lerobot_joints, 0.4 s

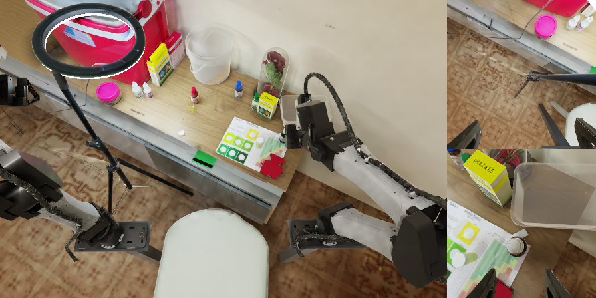R joints 21 61 34 -24 10 15, 280 -233 106, 64 6 -77, 5 -100 -4, 49. L joints 41 89 110 -88 17 37, 269 478 305, 46 2 -89, 2 -100 -1, 93. Camera -147 -20 827, 46 1 -89, -1 -100 -1
{"right_j1.pos": 20.9, "right_j2.pos": 61.0, "right_j3.pos": 34.3, "right_j4.pos": -24.2, "right_j5.pos": 10.0, "right_j6.pos": 15.4, "right_grip.pos": 52, "left_j1.pos": 41.3, "left_j2.pos": 89.4, "left_j3.pos": 109.9, "left_j4.pos": -88.4, "left_j5.pos": 17.0, "left_j6.pos": 37.0, "left_grip.pos": 100}

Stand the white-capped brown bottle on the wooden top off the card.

{"right_j1.pos": 22.9, "right_j2.pos": 62.2, "right_j3.pos": 32.2, "right_j4.pos": -18.6, "right_j5.pos": 11.7, "right_j6.pos": 17.4, "right_grip.pos": 52, "left_j1.pos": 41.3, "left_j2.pos": 89.4, "left_j3.pos": 109.9, "left_j4.pos": -88.4, "left_j5.pos": 17.0, "left_j6.pos": 37.0, "left_grip.pos": 100}
